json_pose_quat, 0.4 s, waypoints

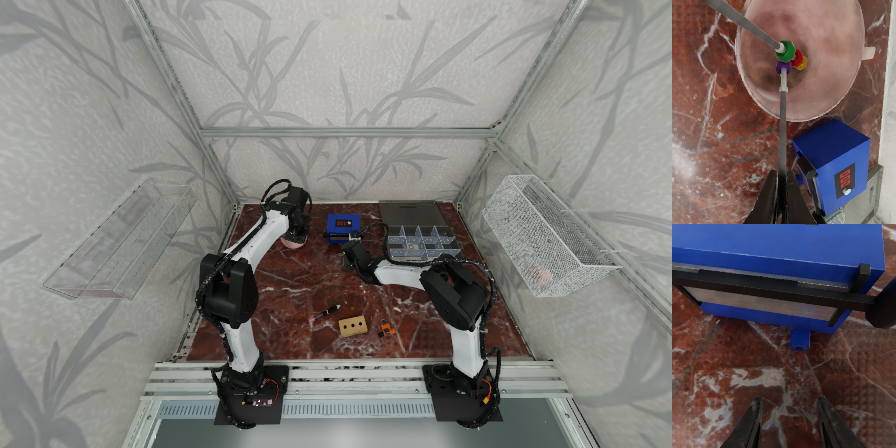R 417 -8 36, 73 13 -67, 15 -99 -2, 36. L 446 187 141, 40 -6 -91, 87 -28 40, 6. Camera -45 55 798, 63 1 -77, 0 -100 -1
{"right": {"position": [0.417, -0.008, 0.036], "rotation": [0.041, -0.911, -0.066, -0.406], "gripper": 0.036}, "left": {"position": [0.446, 0.187, 0.141], "rotation": [0.146, 0.786, 0.582, 0.146], "gripper": 0.006}}

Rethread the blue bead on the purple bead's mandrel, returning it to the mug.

{"right": {"position": [0.446, -0.012, 0.031], "rotation": [0.018, -0.898, -0.028, -0.440]}, "left": {"position": [0.450, 0.187, 0.159], "rotation": [0.154, 0.787, 0.594, 0.060], "gripper": 0.000}}
